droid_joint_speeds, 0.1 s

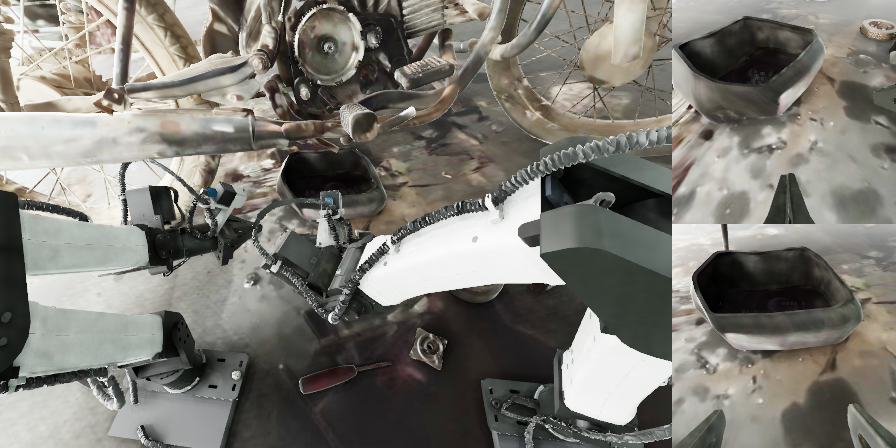R joints 73 109 59 -4 54 49, 247 63 89, 87 9 -48, 11 -99 0, 84. L joints 18 73 15 7 56 45, 262 228 79, 59 -68 -43, -75 -66 1, 0. Camera -76 0 550, 60 11 -79, 11 -99 -5

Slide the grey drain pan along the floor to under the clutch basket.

[0.00, 0.00, 0.00, 0.00, 0.00, 0.00, 0.10, -0.18, 0.97, -0.11, 1.62, -0.23, -0.61, 1.00]
